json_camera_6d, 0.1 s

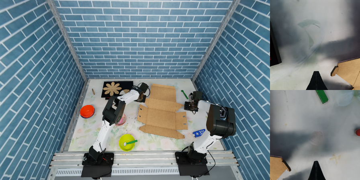R 456 153 987, 8 25 96, 98 17 -13, 0. L 44 86 1029, 7 25 96, 97 19 -13, 0. Camera 889, 1 -64 -77
{"right": {"position": [0.456, 0.153, 0.987], "rotation": [0.198, -0.952, 0.233, 0.977, 0.171, -0.131], "gripper": 0.000}, "left": {"position": [0.044, 0.086, 1.029], "rotation": [0.217, -0.948, 0.232, 0.973, 0.192, -0.126], "gripper": 0.000}}

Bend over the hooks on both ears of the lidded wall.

{"right": {"position": [0.457, 0.145, 1.001], "rotation": [0.187, -0.961, 0.202, 0.978, 0.164, -0.126], "gripper": 0.000}, "left": {"position": [0.049, 0.080, 1.051], "rotation": [0.198, -0.961, 0.195, 0.976, 0.174, -0.133], "gripper": 0.000}}
